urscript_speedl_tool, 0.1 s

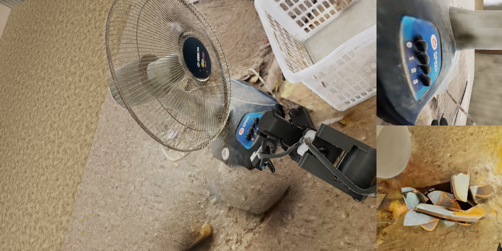R 210 748 215, 30 87 39, 78 1 -62, 92. L -602 951 508, -77 36 52, -26 -93 27, 0. Camera 1067, -63 66 42, 72 69 0

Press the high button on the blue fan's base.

speedl(in_tool([0.000, 0.000, 0.000, 0.00, 0.00, 0.00]), a=5) # right
rq_move(0) # right
speedl(in_tool([-0.021, -0.024, -0.001, -0.05, -0.01, 0.00]), a=5) # left
rq_move(255) # left
